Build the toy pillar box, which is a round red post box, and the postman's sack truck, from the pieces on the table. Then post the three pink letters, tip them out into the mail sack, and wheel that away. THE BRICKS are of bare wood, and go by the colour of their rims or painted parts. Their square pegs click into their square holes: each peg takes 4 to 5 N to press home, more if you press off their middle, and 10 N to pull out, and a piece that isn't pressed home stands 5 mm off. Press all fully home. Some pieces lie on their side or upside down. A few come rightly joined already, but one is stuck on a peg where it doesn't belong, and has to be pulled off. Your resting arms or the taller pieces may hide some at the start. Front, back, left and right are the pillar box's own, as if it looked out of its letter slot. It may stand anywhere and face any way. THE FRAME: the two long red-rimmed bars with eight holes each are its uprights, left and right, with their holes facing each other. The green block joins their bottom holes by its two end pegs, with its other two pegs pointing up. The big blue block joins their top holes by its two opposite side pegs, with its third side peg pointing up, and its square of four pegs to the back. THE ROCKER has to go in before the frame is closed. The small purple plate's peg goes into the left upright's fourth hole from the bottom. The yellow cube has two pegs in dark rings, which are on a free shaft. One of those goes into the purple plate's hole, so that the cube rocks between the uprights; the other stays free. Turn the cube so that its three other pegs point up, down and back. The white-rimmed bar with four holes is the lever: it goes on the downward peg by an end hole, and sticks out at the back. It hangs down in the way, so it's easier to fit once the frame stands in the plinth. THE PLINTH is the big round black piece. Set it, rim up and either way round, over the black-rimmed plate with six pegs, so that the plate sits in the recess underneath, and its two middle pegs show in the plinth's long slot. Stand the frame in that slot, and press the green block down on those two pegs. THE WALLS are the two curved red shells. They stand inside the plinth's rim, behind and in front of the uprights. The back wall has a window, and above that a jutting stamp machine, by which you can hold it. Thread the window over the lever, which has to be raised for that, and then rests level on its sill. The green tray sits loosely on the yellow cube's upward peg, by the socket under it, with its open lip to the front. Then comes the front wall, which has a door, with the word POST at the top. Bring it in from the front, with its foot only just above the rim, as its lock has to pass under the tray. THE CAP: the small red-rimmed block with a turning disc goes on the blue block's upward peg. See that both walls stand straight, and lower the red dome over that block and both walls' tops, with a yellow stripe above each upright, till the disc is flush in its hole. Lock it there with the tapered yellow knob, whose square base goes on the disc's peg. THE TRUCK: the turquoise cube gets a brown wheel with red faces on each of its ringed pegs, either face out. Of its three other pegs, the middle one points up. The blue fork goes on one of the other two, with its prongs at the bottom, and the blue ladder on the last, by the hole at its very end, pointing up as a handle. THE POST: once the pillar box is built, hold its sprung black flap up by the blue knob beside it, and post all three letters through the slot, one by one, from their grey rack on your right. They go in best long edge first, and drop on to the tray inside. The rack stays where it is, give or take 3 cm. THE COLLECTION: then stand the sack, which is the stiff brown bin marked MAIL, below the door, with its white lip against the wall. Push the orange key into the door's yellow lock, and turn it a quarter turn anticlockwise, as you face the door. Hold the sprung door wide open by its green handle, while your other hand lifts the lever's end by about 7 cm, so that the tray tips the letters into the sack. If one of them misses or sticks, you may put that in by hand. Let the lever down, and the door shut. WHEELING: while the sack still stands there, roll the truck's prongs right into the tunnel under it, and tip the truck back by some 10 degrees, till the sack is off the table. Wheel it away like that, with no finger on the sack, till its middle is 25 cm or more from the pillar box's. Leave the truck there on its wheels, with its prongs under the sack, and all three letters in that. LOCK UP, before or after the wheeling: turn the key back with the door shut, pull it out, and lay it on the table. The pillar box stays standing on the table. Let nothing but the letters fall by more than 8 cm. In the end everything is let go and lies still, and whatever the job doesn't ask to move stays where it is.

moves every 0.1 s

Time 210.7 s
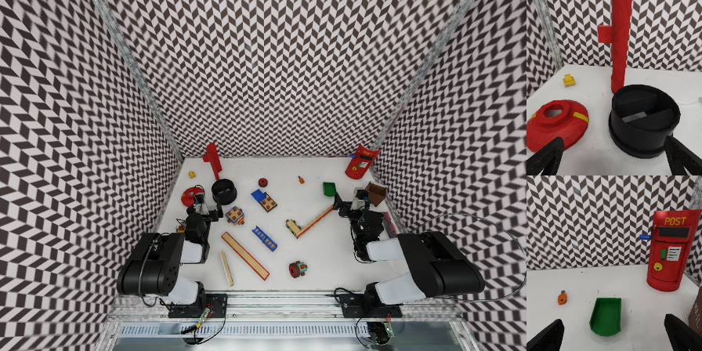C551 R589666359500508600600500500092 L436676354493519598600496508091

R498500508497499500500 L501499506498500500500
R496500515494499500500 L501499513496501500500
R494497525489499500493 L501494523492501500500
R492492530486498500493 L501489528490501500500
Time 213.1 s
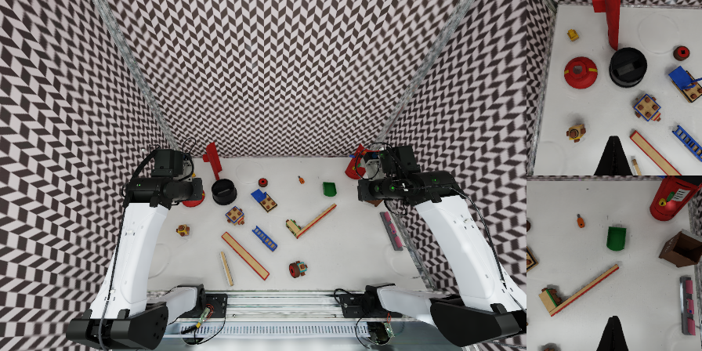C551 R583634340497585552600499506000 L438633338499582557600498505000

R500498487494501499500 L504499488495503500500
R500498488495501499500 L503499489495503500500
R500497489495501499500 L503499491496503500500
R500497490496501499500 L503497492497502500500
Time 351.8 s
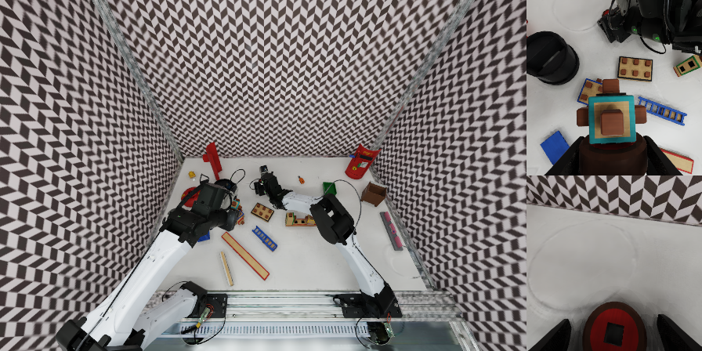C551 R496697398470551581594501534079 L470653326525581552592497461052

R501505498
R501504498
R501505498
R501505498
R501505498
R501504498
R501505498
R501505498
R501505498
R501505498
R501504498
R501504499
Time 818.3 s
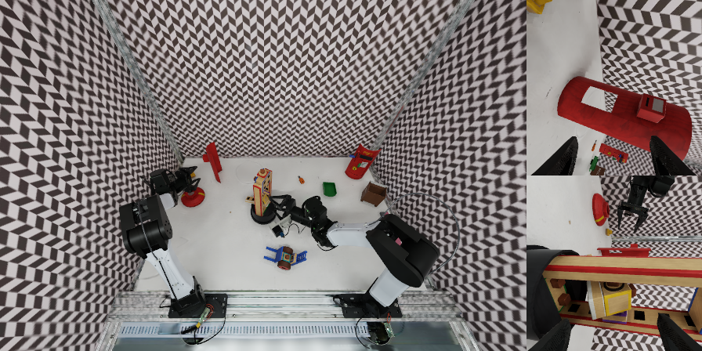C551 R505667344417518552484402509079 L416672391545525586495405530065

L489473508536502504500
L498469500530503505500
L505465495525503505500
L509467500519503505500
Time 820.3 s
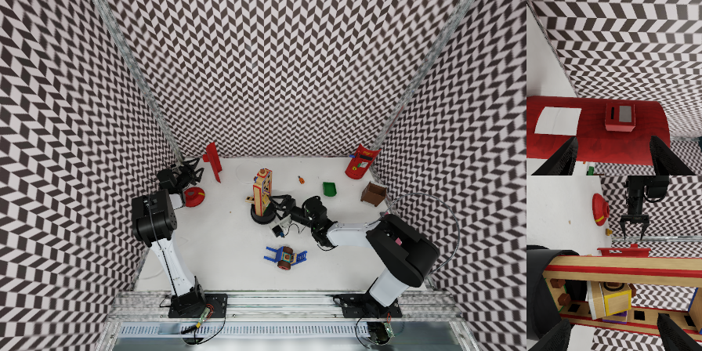C551 R505667344417518552484402509079 L420665399547503588497400505065

L500491504506500503500
L500491504506500503500
L500491504506499503500
L500491504506499503500
L500491504506500503500
L501491504506500503500
L501491504506500503500
L500491503506500503500
L500491503506500503500
L500491504506500503500
L500491504506499503500
L500491504506499503500
L500491504506499503500
L501491503506500503500
L501491503506500503500
L501491503506500503500
L500491503506500503500
L500491503506500503500
L500492502506500502500
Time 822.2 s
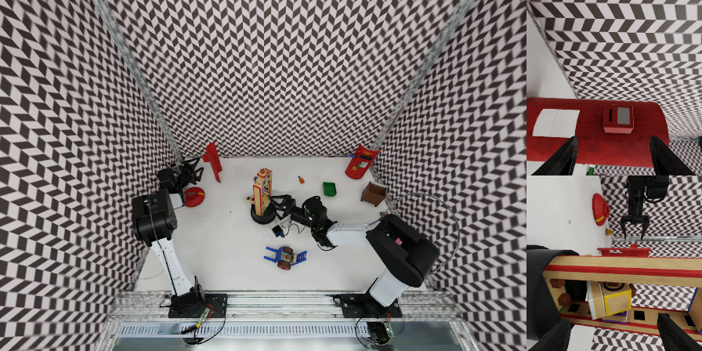C551 R505667344417518552484402509079 L420664400547502588497400504065

L500493502505500502500
L500494502505500502500
L500494501504500502500
L502496503503500501500
L503498504501500500500
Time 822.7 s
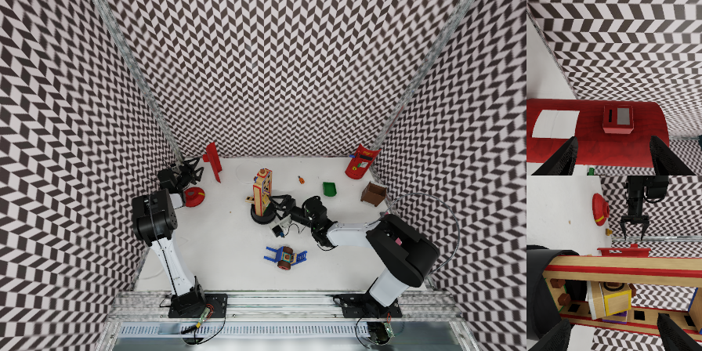C551 R505667344417518552484402509079 L420664400547502588498400503065

L506497509502499501500
L508496512504498502500
L506496510504498502500
L504497510503499502500
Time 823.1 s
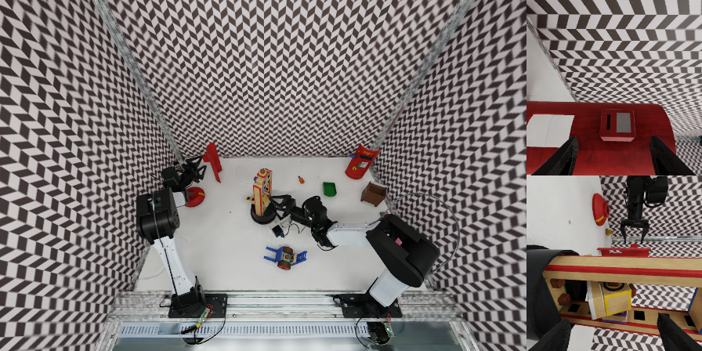C551 R505667344417518552484402509079 L423664403547501588498400502065

L502496510503499502500
L501495510503499502500
L503497509
L504499509
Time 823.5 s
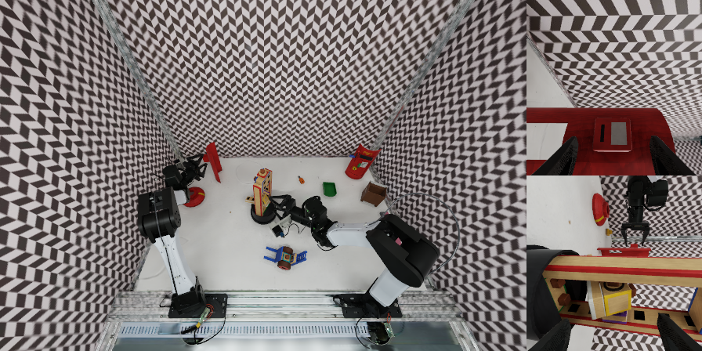C551 R505667344417518552484402509079 L424663405546500589499400501065

L502500507
L501500506
L501500506
L501499506
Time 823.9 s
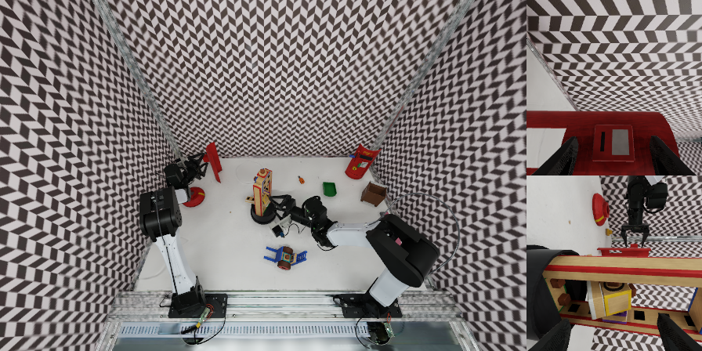C551 R505667344417518552484402509079 L425663407546500589499400501065

L502499506
L501499504
L500499503
L500500502
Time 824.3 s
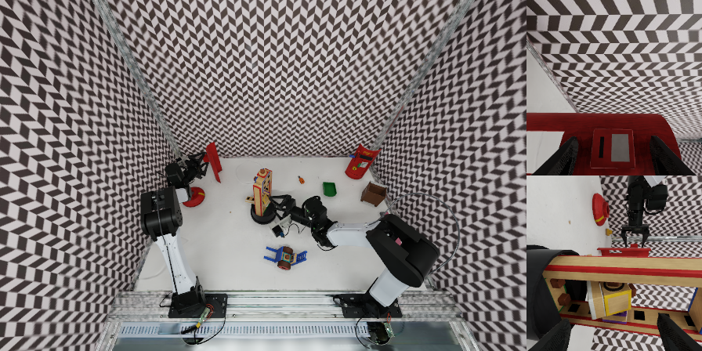C551 R505667344417518552484402509079 L425663408546500589499400501065

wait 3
L500499502
hold
L500498501
L500497500
L500497500
L500497500
L500497500
L500497500
L500497500
L500497500
L500497500
L500497500
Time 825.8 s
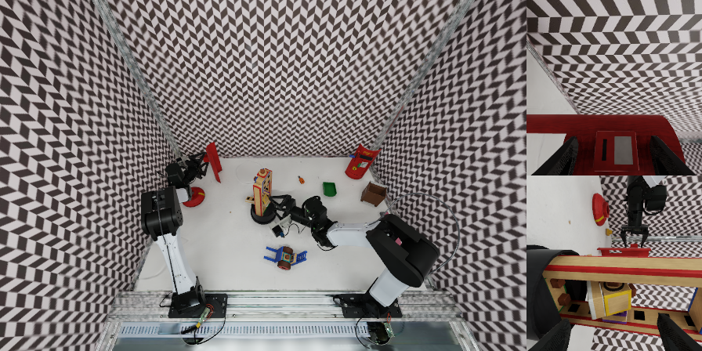C551 R505667344417518552484402509079 L425664408546500589499400501065

L500498500
hold
hold
L500499500500500500460
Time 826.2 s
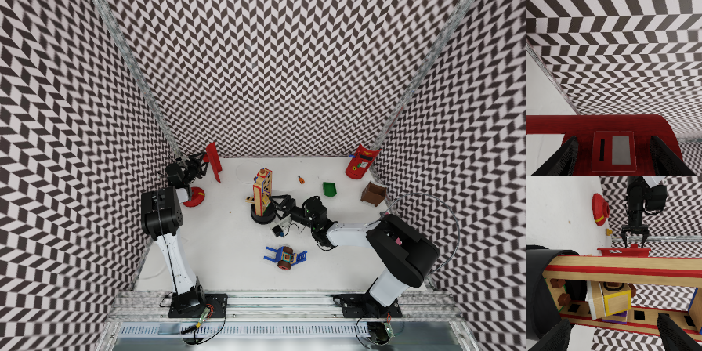C551 R505667344417518552484402509079 L425664408546500589500400500056

L500499500500500500460
L500499500500500500460
L500501500499500499468
L500501500499500499468
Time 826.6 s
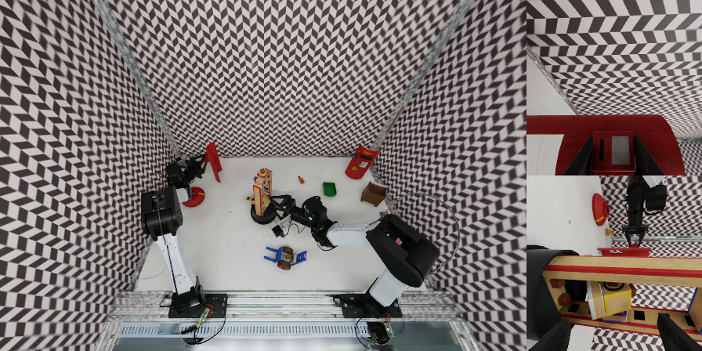C551 R505667344417518552484402509079 L425663408546499589500400499033

L500501500500500499468
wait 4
R503497493 L500497500
R506494486 L500494500500500500490
R513489476498500501500 L500490500
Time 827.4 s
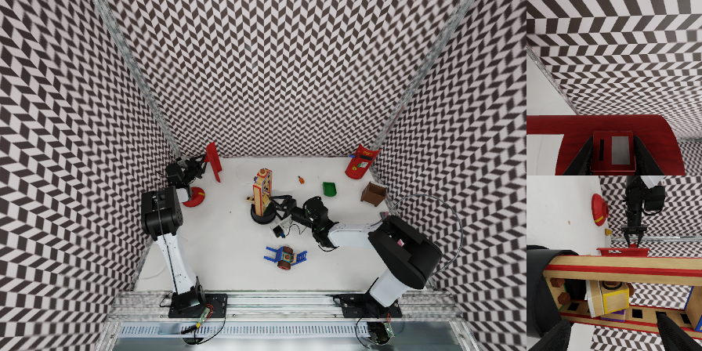C551 R505667344417518552484402509079 L425663408546499589500400499033

R517486469496501501500 L500486500
R506484472487504504500 L500481499
R494485478479508506500 L501476499
R486487484471512508500 L507472496500503500490
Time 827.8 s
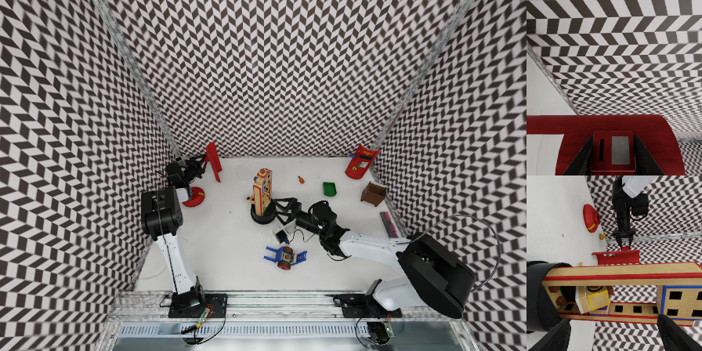C551 R507657334417518553491402518079 L425663409545500589499400500033

R484486490467515509500 L512468492501505501490
R487480491466518511500 L519464488502507501490
R491479489466520512500 L525462483503510501490
R496479485466521513500 L531462477503512501490
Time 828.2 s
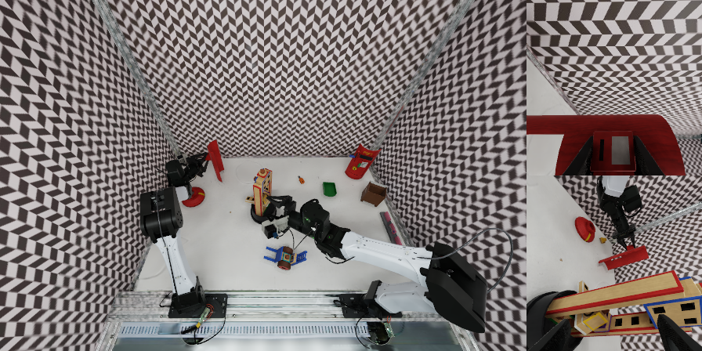C551 R501649331421523557504410542079 L428660408549501587499400501033

R500478482466522513500 L535465472502514501490
R506475480467523514500 L541467465501517501490
R510473479469524514500 L544467461501519501490
R508478483470525515500 L549473453501522501490
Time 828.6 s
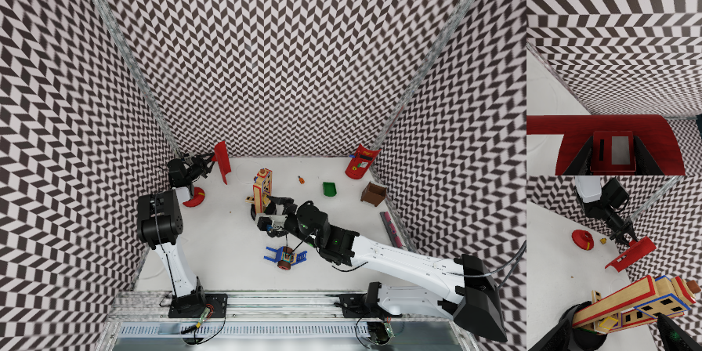C551 R498637324428529563527428564079 L439654400560501580499400502033

R505484488471526516500 L552481448502523500490
R494496498473526517500 L548492448501523500490
R485506505474526517500 L542497451502521500490
R476515508475526518500 L534496456504519501490
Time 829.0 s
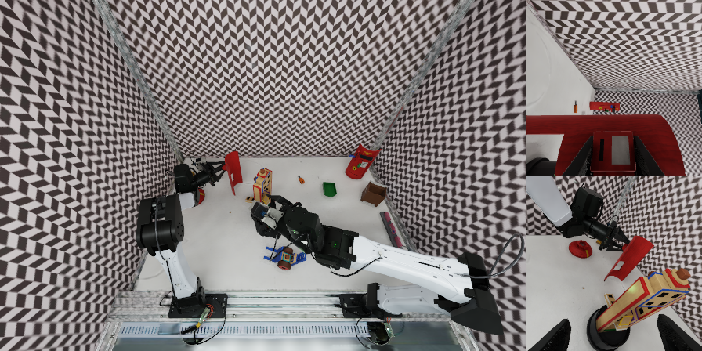C551 R494631321438534570556457571079 L456656386577502564498400506033

R473516507477526519500 L528492459505516501490
R472512504479527522500 L524488463506514501490
R472508503482527524500 L521487466506513501490
R471511501484527526500 L518488470506511501490
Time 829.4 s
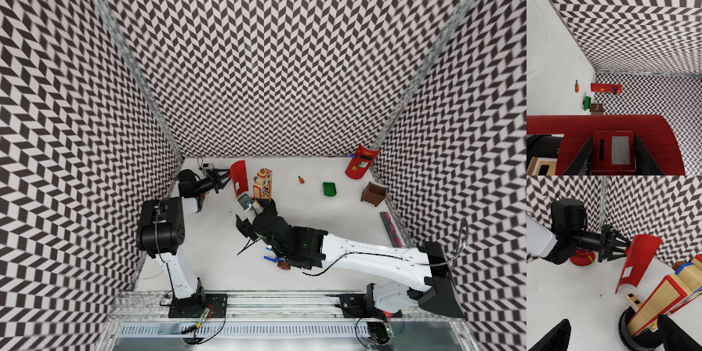C551 R483634322447538576577484561079 L463658377584502554498400506033

R471515499485527526500 L515490472506510501490
R472530500488523522500 L513492477506508501490
R474542503491520518500 L511493480505507501490
R483551507495514511500 L509494485505505501490
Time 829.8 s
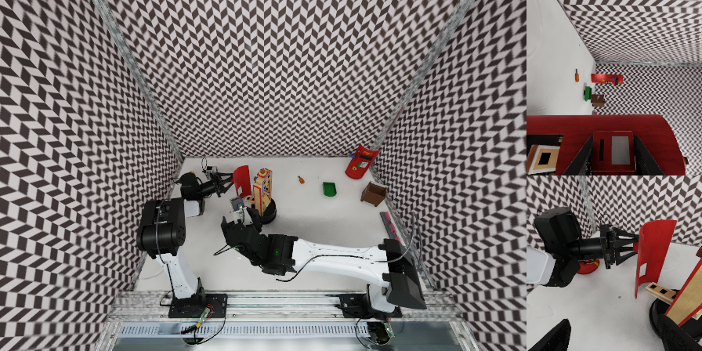C551 R474642322455538581588506547079 L466659373587501549499400505033

R488549510498510507500 L507496487505503500490
R493541509501506506500 L506498489504502500490
R496539508502504504500 L505500490503502500490
R498537507502503502500 L504501493
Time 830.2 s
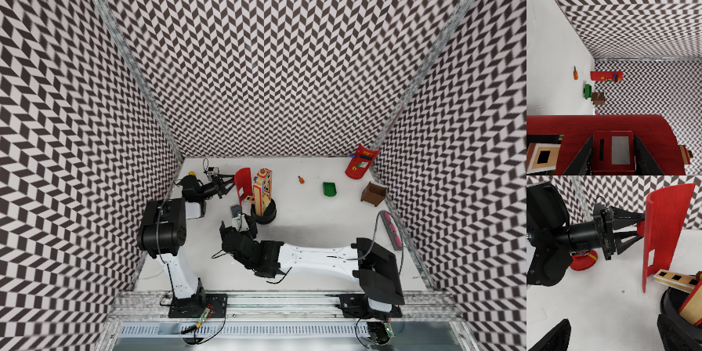C551 R470658324458538582590512541079 L468659371588500547499400501033

R498534505501503501500 L504504493
R500530505 L503506494
R501528505 L503507494
R503527504 L502505495
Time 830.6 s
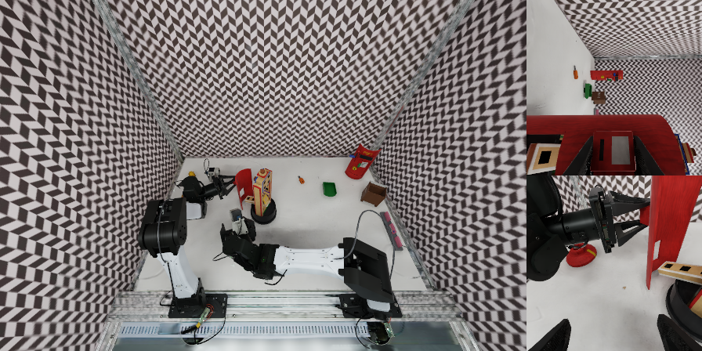C551 R469665324457537582590513541079 L469660370588499547499400500033

R504527504 L501503495
R504525504 L501503496
R504523503 L501503496
R505521503 L501502497
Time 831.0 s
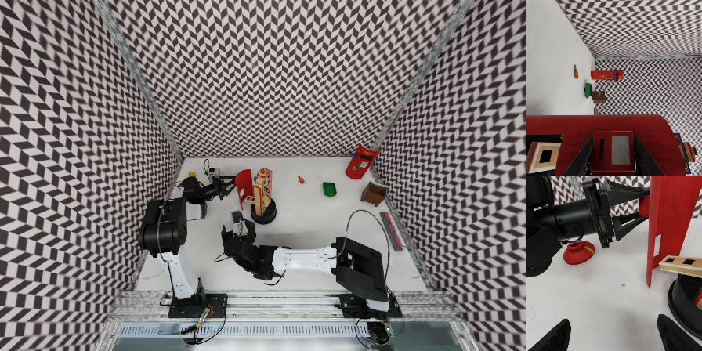C551 R469669325458537583590514540079 L469661370588499547499400500033

R505521502 L501501497
R505520502 L501502497
R505520502501501497500 L501502497
R506519502501501497500 L500501497
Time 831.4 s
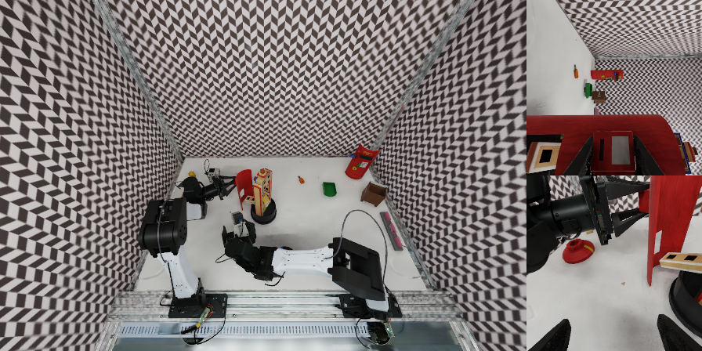C551 R469671325457536583590515540079 L469661369588499547499400500033

R506519502501501497500 L500501497
R505517502501501497500 L501501497
R504515502500501496500 L501501497
R504514501500501496500 L500501497
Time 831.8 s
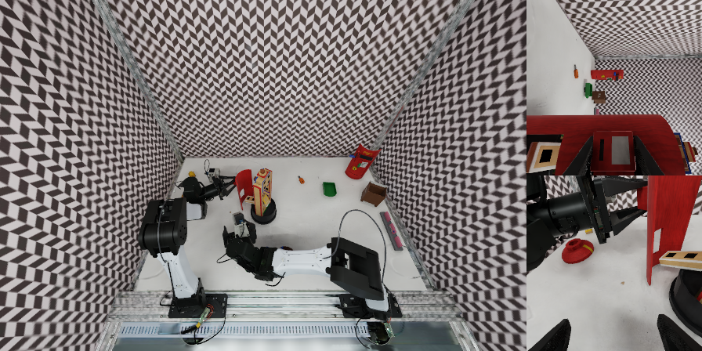C551 R469672325457536583590516540079 L469661369588499547499400500033

R504514501500501496500 L500501498
R504514501500501496500 L501501498
R504514501500501496500 L500501498
R504514501500501496500 L500501498
R504514501500501496500 L500501498
R504514501500501496500 L500501498
R504512501501501496500 L501501497
R504508501501501497500 L501501498
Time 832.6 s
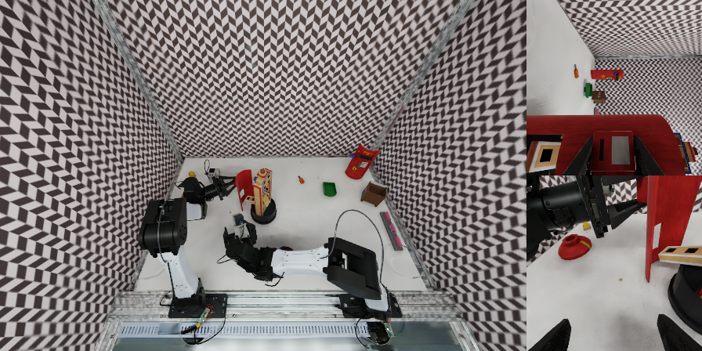C551 R469675325458537583591514540079 L469661369588499547499400500033

R504503501 L500500498
R503500501
R503500501
R502500501
R502499501
hold
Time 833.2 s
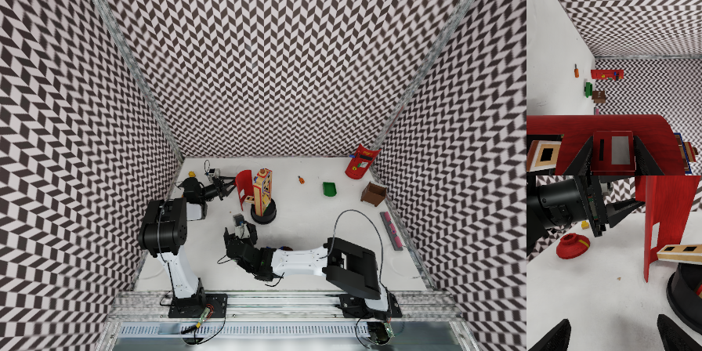C551 R470676325459537583591513539079 L469661369588500547499400501033

hold
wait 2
L501500499500499500490
L501501498501498500490
L501502496501496500490
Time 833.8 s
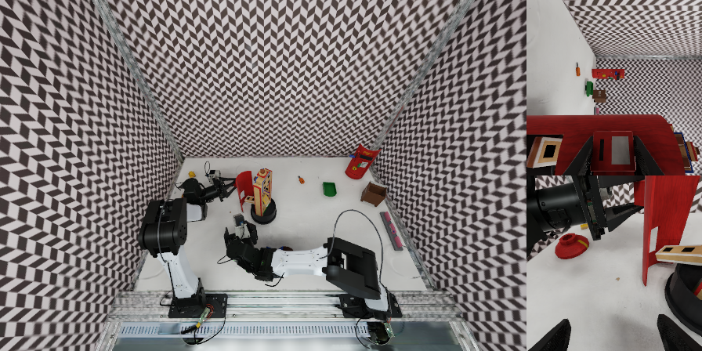C551 R470676325459537584591512539079 L469662368588500547499400502033

L502500496503494500490
L502496497504494500490
L503496499503495500490
L504496500502497500490
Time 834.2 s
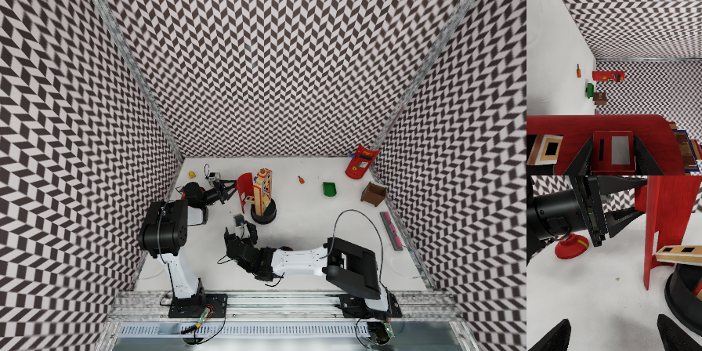C551 R470676325459537584591512539079 L470663366587499550499400501033

L504496500
L503496500
L503496499
L502496500
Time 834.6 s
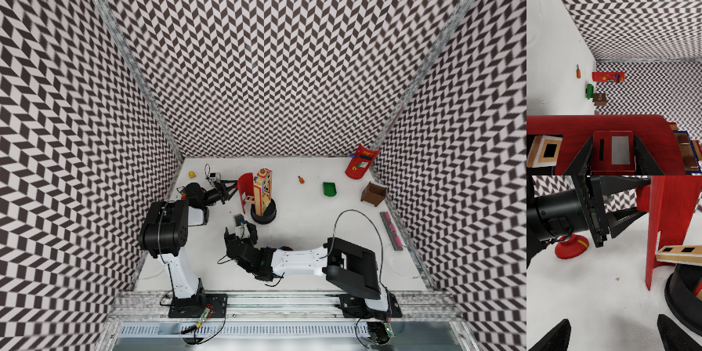C551 R470676325459537584591512539079 L471663366586499551499400500033

L502496500
L501496500
L501496500
L501496500
L501496500
L501496500
L501496500
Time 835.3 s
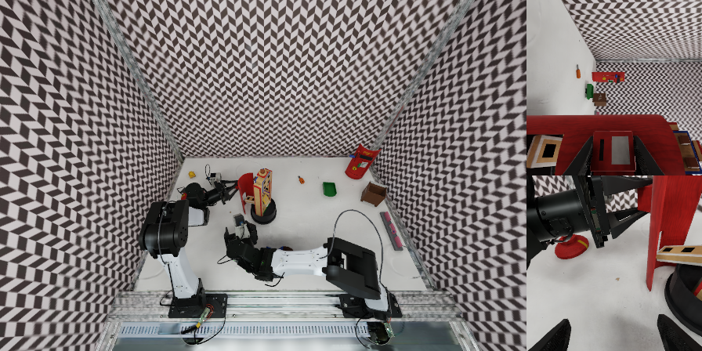C551 R470676325459537584591512539079 L471663366586499551499400501033

L500496501
L500496501
L499497501
L499498501
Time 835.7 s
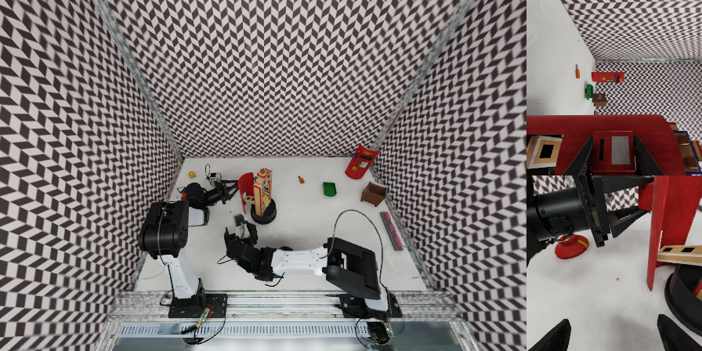C551 R470676325459537584591512539079 L471663366586499551499400500033

L499498501
L499498501
hold
L499498501
L499498501
L499498501
L499498501
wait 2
L502499500
L505499498500501500490
L506500498
L507500497499502500490
L507501497
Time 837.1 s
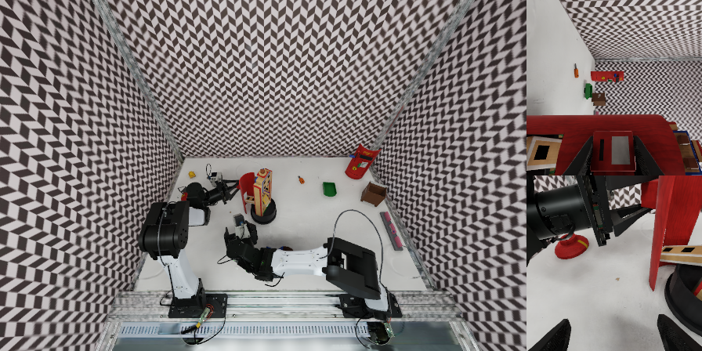C551 R470676325459537584591512539079 L473662366586499550499400500033

L507501497499502499490
L507501497
L505501498
L503501498
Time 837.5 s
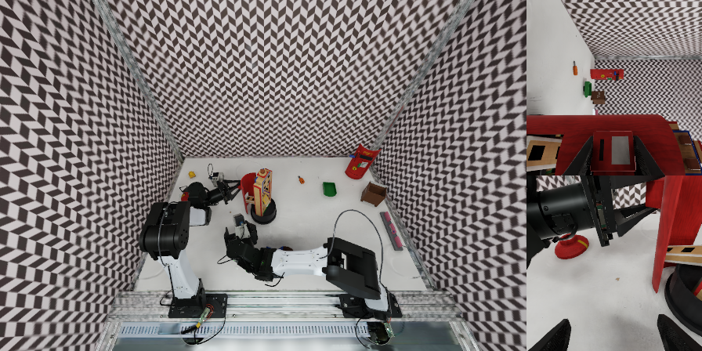C551 R470676325459537584591512539079 L474662365587499549498400501033

L501502499
L501502499
L501501499
L501501499
L501502499
L501502499
L501501499
L501502499
L501502499
L501501499
L501501499
L501502499
L501502499
L501501499
L501501499
L501502499
L501502499
L501502499
L501502499
L501501499
L501502499
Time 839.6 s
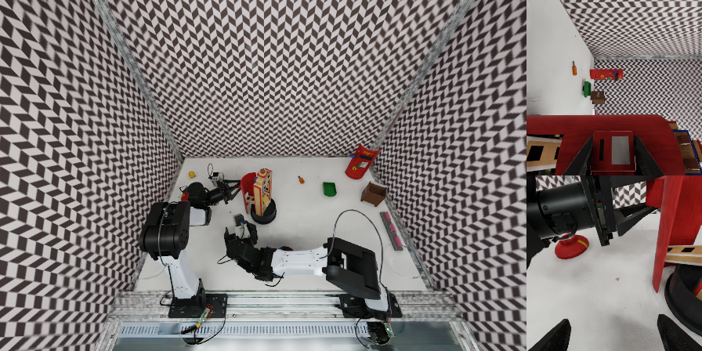C551 R470676325459537584591512539079 L474661365587498549498400500033

L501503499
L501503499
L501503499
L501502499
L502501499500499500490
L503501497
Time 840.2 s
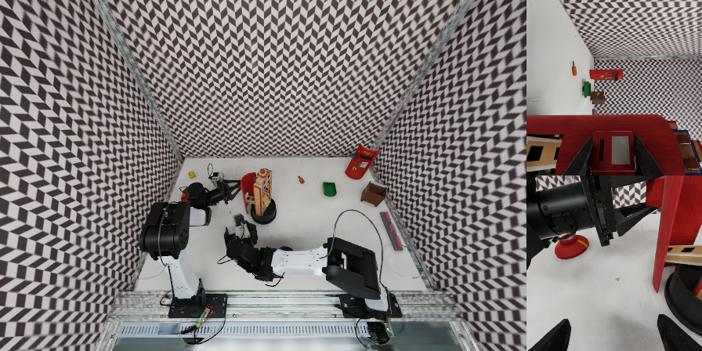C551 R470676325459537584591512539079 L474661365587498549498400500033

L505502496500498500490
L506500496
L506498496502497501490
L504497496503497501490
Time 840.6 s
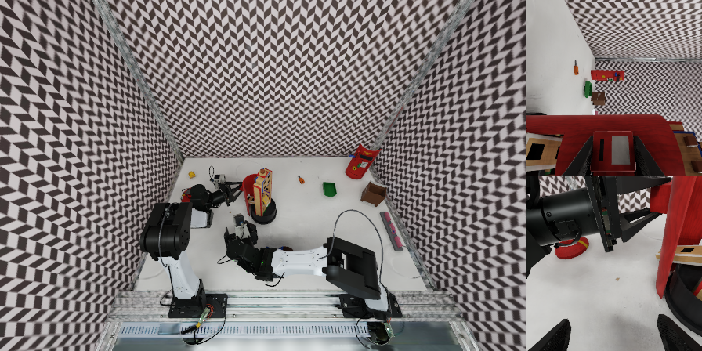C551 R470676325459537584591512539079 L476663364586499552498400502033

L503497496503498501490
L502498498
L502498499
L502498499
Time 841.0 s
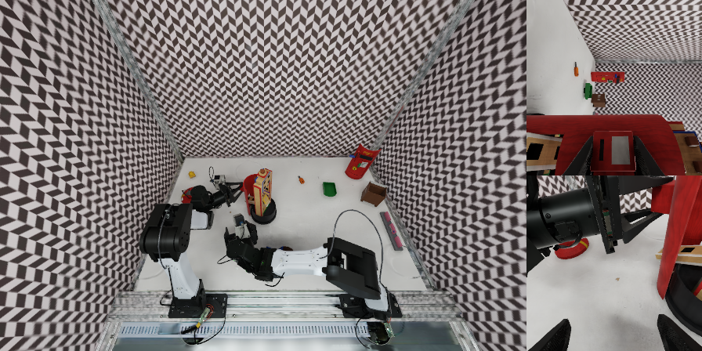C551 R470676325459537584591512539079 L476663364585499553498400502033

L502498498
L502498498
L501498498
L501498499
L501498499
L501498499
L501498499
L501498499
L500498499
L500498499
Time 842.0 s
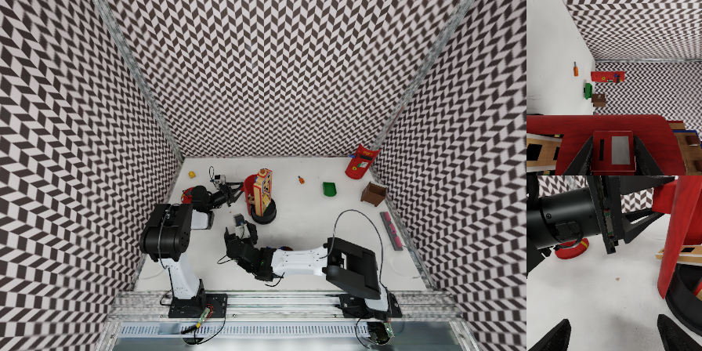C551 R470676325459537584591512539079 L477663364585499553499400501033

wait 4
L500498500
L500497500
L499494500
L499491500
L501489499
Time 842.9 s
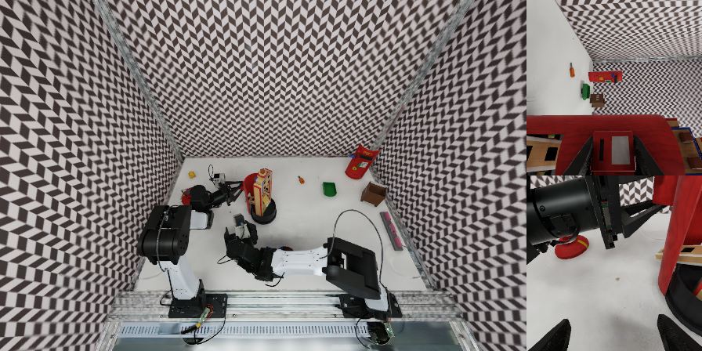C551 R470676325459537584591512539079 L477659363585498553499400497033

L502488499
L503488500
L504488500497500500490
L503487501496500500490
